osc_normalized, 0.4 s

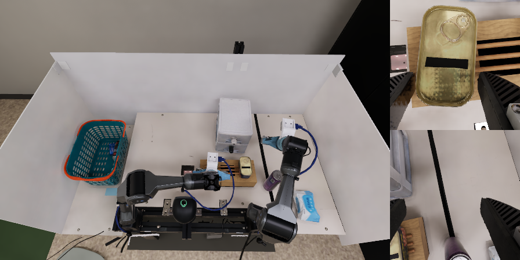R 274 -379 402, 55 -18 -82, -21 -98 8, 89. L 185 -84 261, 49 -9 -87, -11 -99 3, 72. Camera -193 -8 1178, 56 1 -83, 1 -100 0

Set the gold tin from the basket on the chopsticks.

[0.000, 0.000, 0.000, 0.000, 0.000, 0.000, -0.92, 0.057, 0.334, 0.351, -0.198, 0.023, -0.022, -0.93]
